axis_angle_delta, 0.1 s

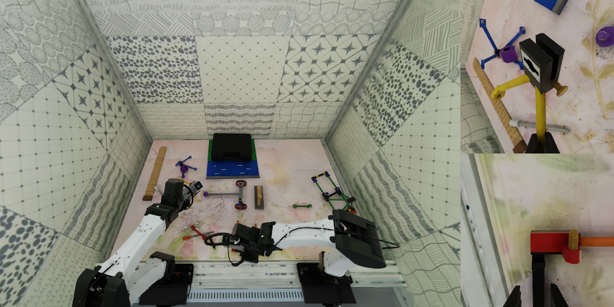R 77 3 26, 1 28 -96, 98 -17 -4, 25. L 295 281 129, 70 9 -71, -58 -52 -63, 7. Camera -99 53 877, 64 0 -77, -1 -100 -1

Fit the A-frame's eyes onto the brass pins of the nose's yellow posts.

right position: 0.3 -0.2 -0.7; rotation: -0.79 -0.09 -0.61 1.6; gripper: 2.5
left gripper: 0.0
